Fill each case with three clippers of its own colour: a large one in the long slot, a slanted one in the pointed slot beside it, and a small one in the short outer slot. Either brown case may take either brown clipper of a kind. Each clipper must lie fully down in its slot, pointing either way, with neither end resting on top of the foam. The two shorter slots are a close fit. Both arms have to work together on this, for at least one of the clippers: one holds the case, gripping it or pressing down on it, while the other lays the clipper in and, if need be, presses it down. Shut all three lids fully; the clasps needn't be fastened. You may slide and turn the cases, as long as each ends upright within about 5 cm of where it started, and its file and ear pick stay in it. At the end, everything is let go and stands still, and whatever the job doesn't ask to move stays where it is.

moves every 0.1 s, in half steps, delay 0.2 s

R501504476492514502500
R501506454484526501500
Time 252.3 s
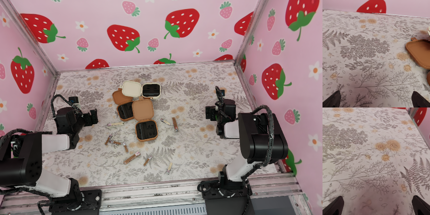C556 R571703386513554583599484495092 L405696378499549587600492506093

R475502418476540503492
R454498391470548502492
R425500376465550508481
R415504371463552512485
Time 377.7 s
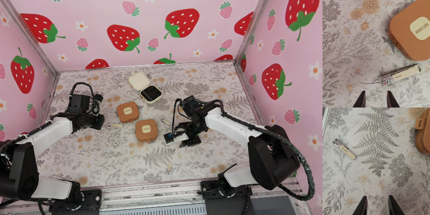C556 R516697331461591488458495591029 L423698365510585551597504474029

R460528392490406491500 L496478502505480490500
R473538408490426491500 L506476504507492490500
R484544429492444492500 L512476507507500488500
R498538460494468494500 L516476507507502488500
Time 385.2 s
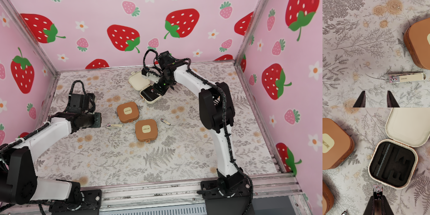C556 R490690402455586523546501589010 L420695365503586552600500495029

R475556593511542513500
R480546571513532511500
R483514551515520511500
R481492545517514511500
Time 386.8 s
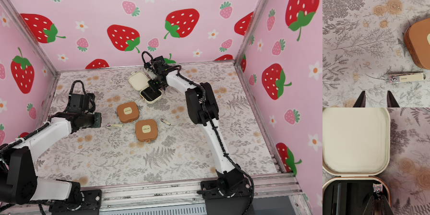C556 R486707426463582545577500564010 L420695365503586552600500495029

hold
hold
hold
hold
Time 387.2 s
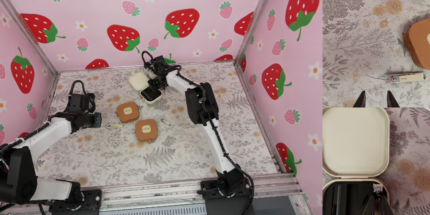C556 R485707427463581545577500564010 L420695365503586552600500495029

R498508496
R496514494
R498518494
R498524494
R501528490
R503530488
R507526488
R511516491496502498500
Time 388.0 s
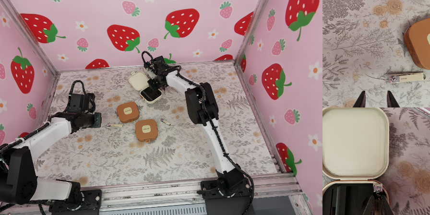C556 R485707427462580546577499564010 L420695365503586552600500495029

R515512489
R519510487
R521506481
R523502477
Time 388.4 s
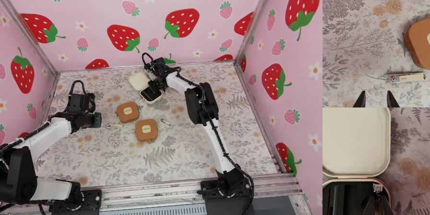C556 R486709427463581545577499564010 L420695365503586552600500495029

R524500473
R524500469
R524496469
R526498467494500498500
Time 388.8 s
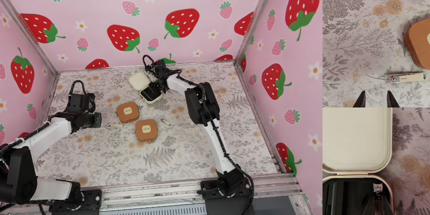C556 R486711426462580546577499564010 L420695365503586552600500495029

R524496471494500498500
R521496477494500498500
R519496479494500496500
R519498479492500496500
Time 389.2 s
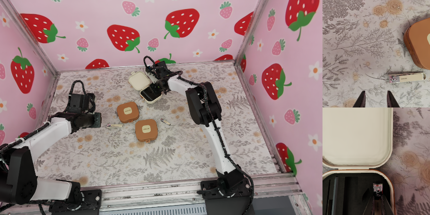C556 R487711424462579547577499564010 L420695365503586552600500495029

R519496479492500496500
R519498479492500496500
R517496481494500496500
R513496487
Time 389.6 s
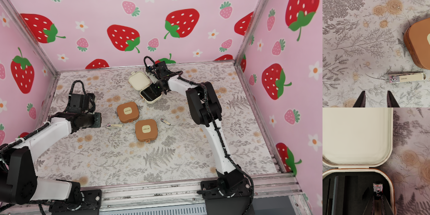C556 R487711424462580547577499564010 L420695365503586552600500495029

R506494494
R502494500
R500494502
R500494504
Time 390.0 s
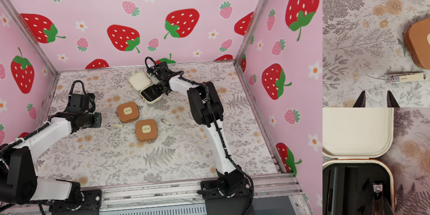C556 R490711421464582544577500564010 L420695365503586552600500495029

R500494504
R498494504
R500494504
R500494504
R498494504
R498494504
R498494504
R498494504502500502514
R498494504502500502506
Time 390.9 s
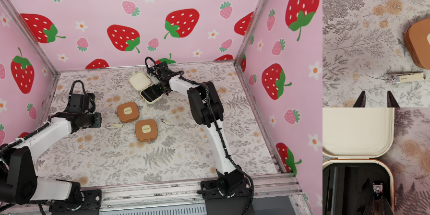C556 R490711421464582544577500564010 L420695365503586552600500495029

R500492502
R498492500
R498488498
R496484500500500502500
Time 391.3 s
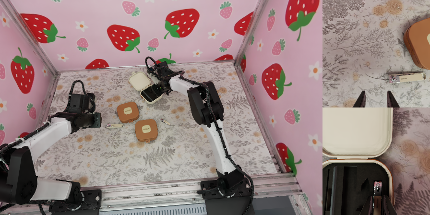C556 R490711421464582544577500564017 L420695365503586552600500495029

R487454509508498506500
R481422517515496511500
R480392495527490522500
R482370469536482528500
